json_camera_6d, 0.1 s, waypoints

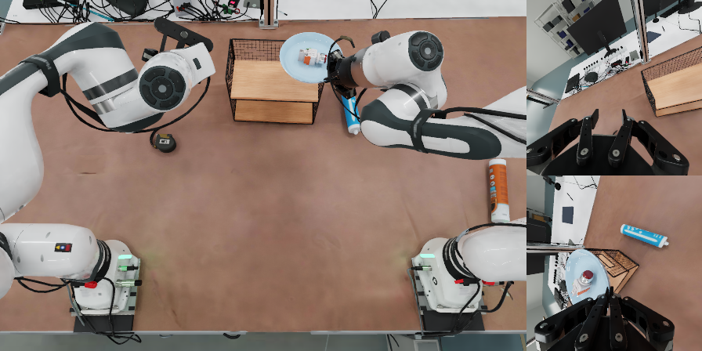R 184 -270 880, -27 -15 95, 43 87 26, 4. L -224 -291 810, -17 -43 89, 89 31 32, 52. Camera 1038, -1 -35 -94
{"right": {"position": [0.184, -0.270, 0.880], "rotation": [0.861, -0.478, 0.174, 0.429, 0.866, 0.259], "gripper": 0.004}, "left": {"position": [-0.224, -0.291, 0.810], "rotation": [0.415, -0.847, -0.332, 0.893, 0.311, 0.325], "gripper": 0.052}}

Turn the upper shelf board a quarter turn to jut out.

{"right": {"position": [0.336, -0.250, 0.863], "rotation": [0.851, -0.497, 0.170, 0.444, 0.854, 0.272], "gripper": 0.000}, "left": {"position": [-0.126, -0.229, 0.869], "rotation": [0.798, -0.469, -0.378, 0.591, 0.483, 0.647], "gripper": 0.052}}
